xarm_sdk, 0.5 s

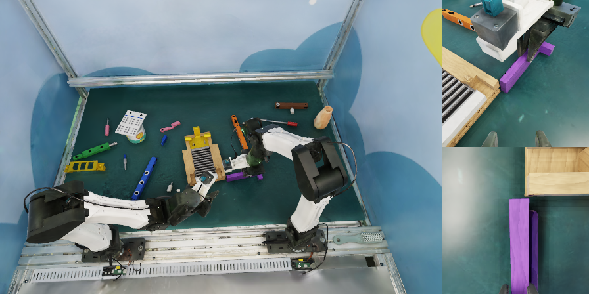R 259 -155 42, -4 26 -96, 98 18 1, 12. L 163 -29 107, 61 -63 -48, -71 -70 2, 29. Camera -196 -40 946, 54 -3 -84, -5 -100 0
right.set_servo_cartesian([258.5, -155.0, 42.2, 179.4, -15.4, 100.7])
right.set_gripper_position(116)
left.set_servo_cartesian([162.6, -28.8, 106.7, 177.3, -61.3, -42.8])
left.set_gripper_position(272)

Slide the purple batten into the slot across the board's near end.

right.set_servo_cartesian([256.0, -146.6, 44.2, 179.3, -15.4, 100.9])
right.set_gripper_position(0)
left.set_servo_cartesian([162.8, -27.2, 105.2, 179.7, -61.2, -45.0])
left.set_gripper_position(263)
